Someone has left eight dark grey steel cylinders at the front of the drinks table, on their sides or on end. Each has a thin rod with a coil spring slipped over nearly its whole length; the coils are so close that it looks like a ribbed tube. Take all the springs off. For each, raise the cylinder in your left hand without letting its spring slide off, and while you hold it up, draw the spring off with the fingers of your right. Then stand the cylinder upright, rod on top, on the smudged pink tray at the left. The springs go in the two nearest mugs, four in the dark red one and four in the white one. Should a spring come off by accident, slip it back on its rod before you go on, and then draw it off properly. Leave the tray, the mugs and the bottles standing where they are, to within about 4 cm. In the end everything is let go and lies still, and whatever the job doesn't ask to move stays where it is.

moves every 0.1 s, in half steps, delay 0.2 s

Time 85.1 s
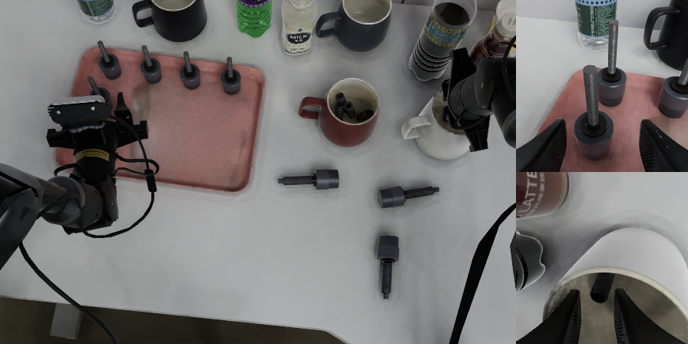C570 R577721356496595532524532408021 L441720360496544590600502503051

R496422466496498500508 L662490423459568493500
R496414464496498500508 L673494426460572499500
R495444474 L678492433464572504500
R496470486 L676490436467570510500
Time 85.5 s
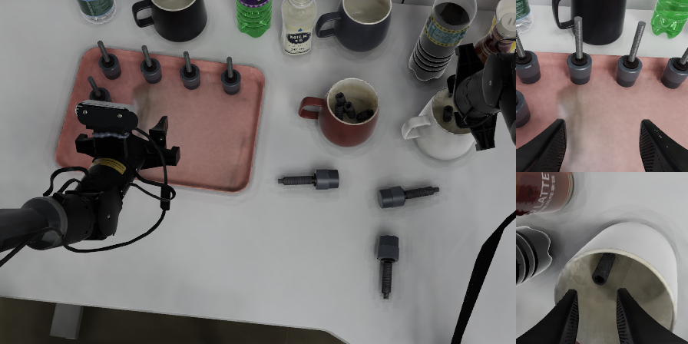C570 R577711352496595531524531408028 L464715349528559576595493470051

R495488494 L672492438472570515500
R496492496 L670500438472570519500
R496492496 L668510437474570523500
R496492496 L666512437477572525500
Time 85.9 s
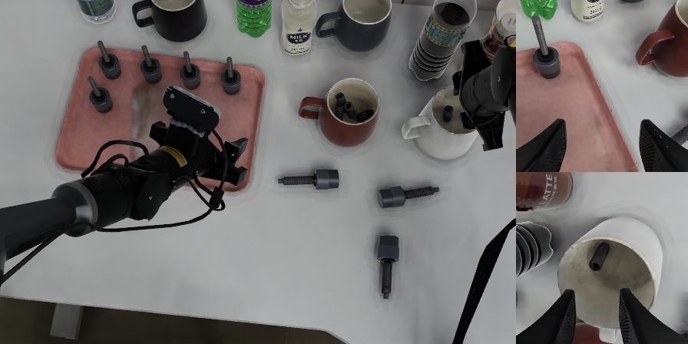C570 R577708351496595531524531408028 L495710343551568552576491436051

R496494496 L664516437481570528500
R496494498 L662518437485568530500
R496496500 L650524443493562531500
L637528446498558532500
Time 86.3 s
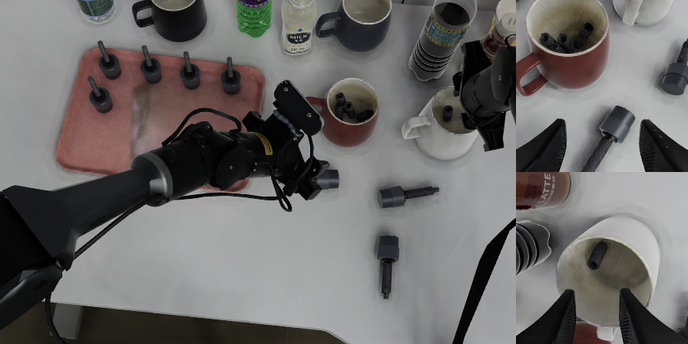C570 R577707351496595530525530408028 L526711336558578524547493412051

L610540455501548530500
L586550462503542530500
L547562474501526524500
L520568484498514518500
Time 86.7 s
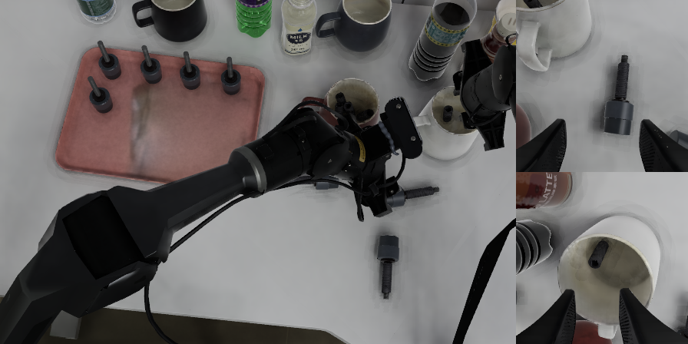C570 R577707351496595530524530408028 L550715330553584511519501402051

L499550490495506513500
L493526495495504509500
L491508495495502507500
L491502495495502507500
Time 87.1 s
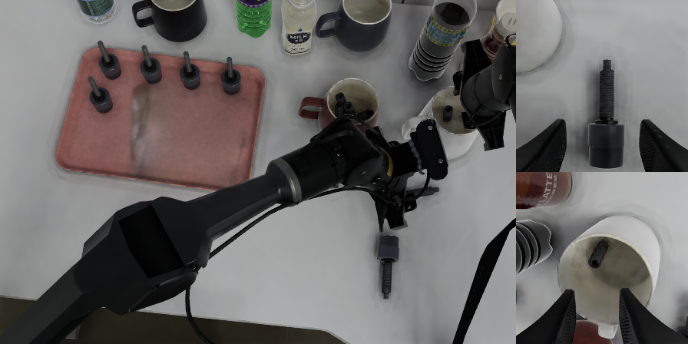C570 R577707351496595530524530408028 L553724329548587509513503401051

L489504493495500507500
L487508493495500507500
L489508495494500505500
L492506497
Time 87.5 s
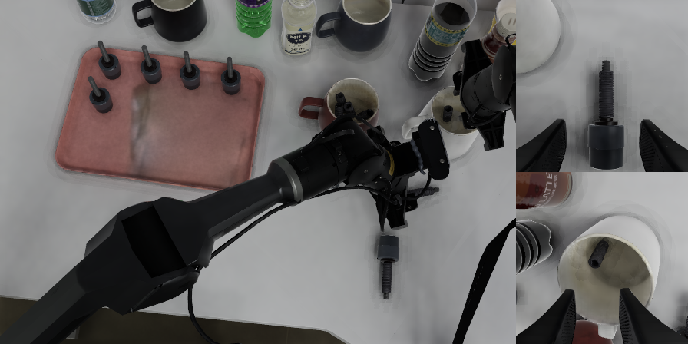C570 R577707351496595530524530408028 L553723329547588508512502401051

L494504499
hold
hold
hold
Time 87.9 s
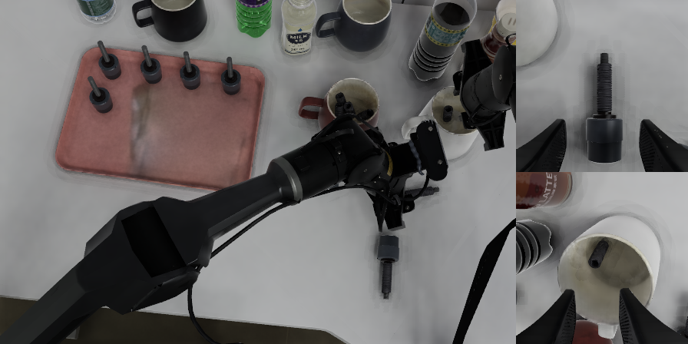C570 R577707351496595530524530408028 L552723328546589507512501401051

hold
hold
hold
hold
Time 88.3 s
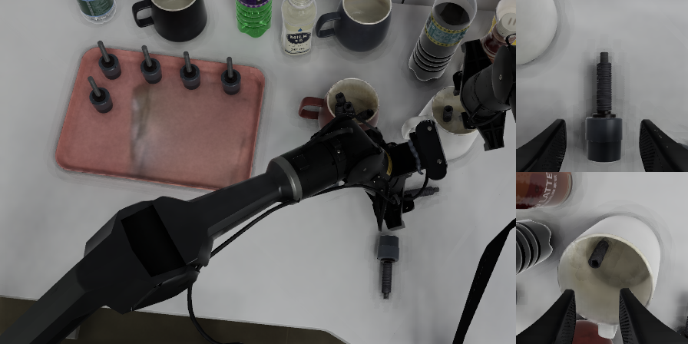C570 R577707351496595530524530408028 L552724328546589506512501401051

hold
L504510502
L508522501
L514532502
L519536504
L521530506
L521524506
L519508506506500495466
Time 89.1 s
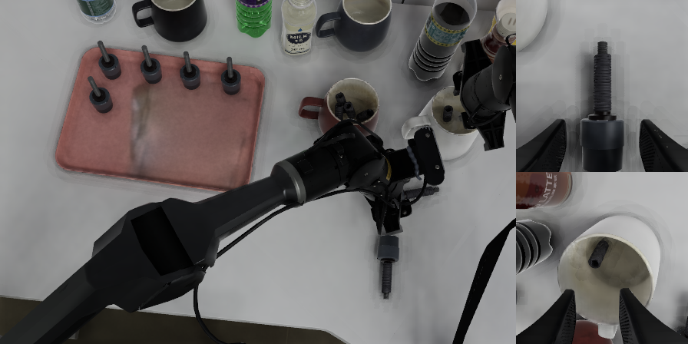C570 R577707351496595530524530408028 L553731328544590505512499401051

L517498504505500493466
L514490502505500493480
L514488502505500493486
L512488503504500496486
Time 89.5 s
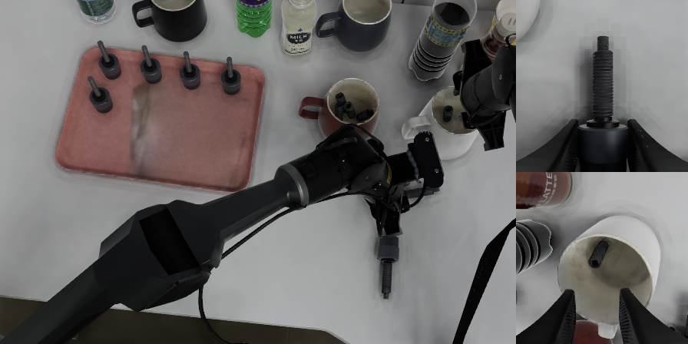C570 R577707351496595530524530408028 L553734328544590505512500401032

L512490501504500496486
L510490501
L510490501
L508470501508500497490
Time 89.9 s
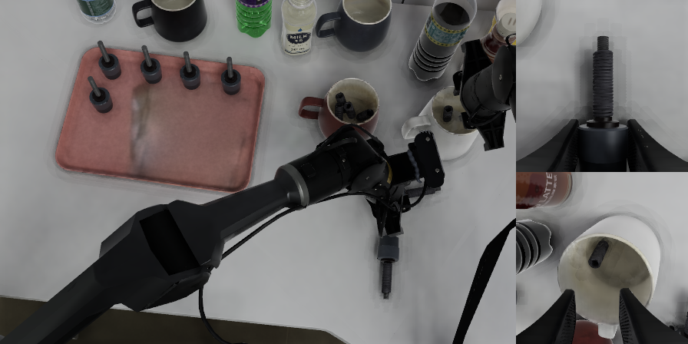C570 R577707351496595530524530408028 L554734328545589506512500401032

L504448504514500496490
L493432509531502492490
L481418514547504489490
R477492493500496504500 L460416521556508483490
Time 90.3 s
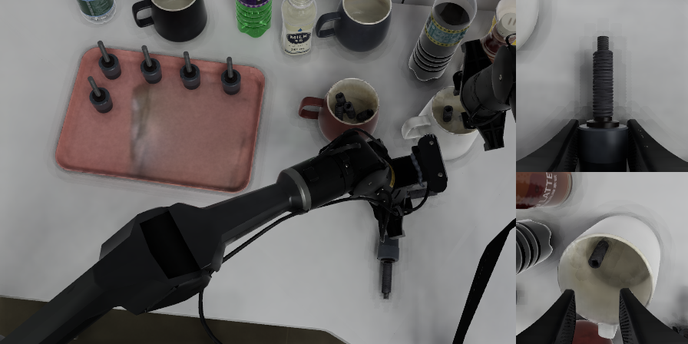C570 R577707351496595530524530408028 L554731328544589510511506401032

R454484485501492510500 L443418527558512481490
R414468470503482524500 L415422532553518474490
R382458455502476536500 L397424536547522468490
R363450445501470548500 L374424541542524463490
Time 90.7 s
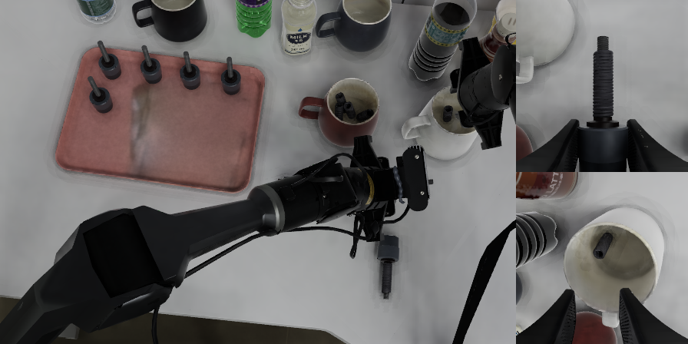C570 R572704350490594532526534409028 L544720329552579532504536407032

R354444440502470556500 L359422548540522459490
R350442439505468564500 L350422545535520454490
R350440439506468568500 L350424541529520450490
R349444443504470572500 L359426532518522448490
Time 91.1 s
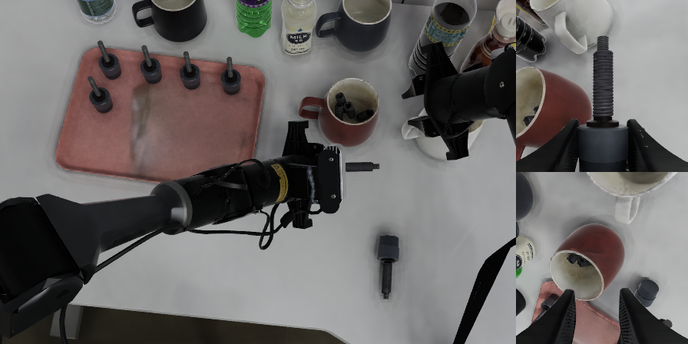C570 R549694342458585531528545415028 L520711336571559539502554416032

R349446445504470574500 L368426523512524448490
R352466457500474570500 L401436511507522457490
R355482468496476567500 L430448504504518465490
R390506486493484547500 L466466498499512478490
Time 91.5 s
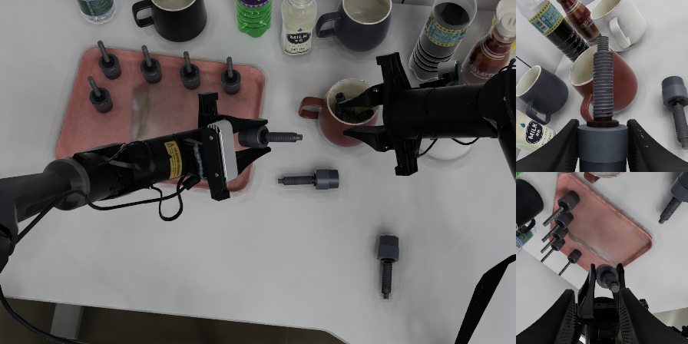C570 R525686335424560525519558421028 L497701342587535535508560420032

R421530497493490527500 L486480498498506486490
R458530501493496511500 L494492497497502494490
R480524498494498505500 L496496500
R494516499 L494498503
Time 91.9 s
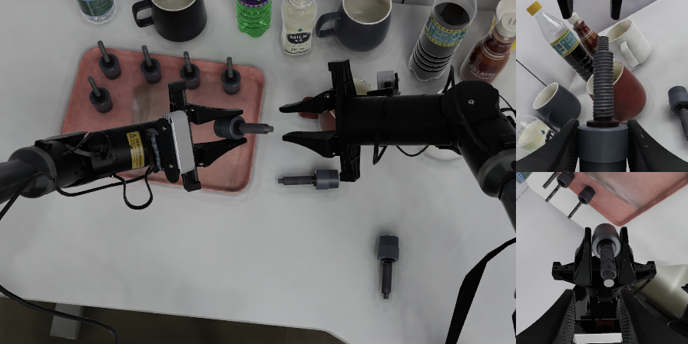C570 R510687334411543518513560421028 L493697341592526530509560421032

R498514500 L494498503
R498514500 L496498502
R498514500
R498514498
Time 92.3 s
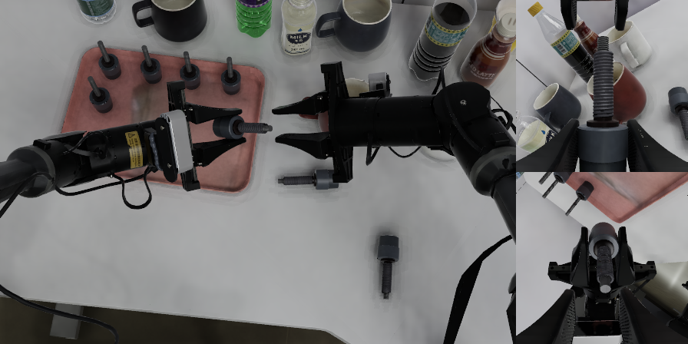C570 R509687334411542518513560421028 L492697342592526530510559420032

R500510498
R500506498
hold
hold
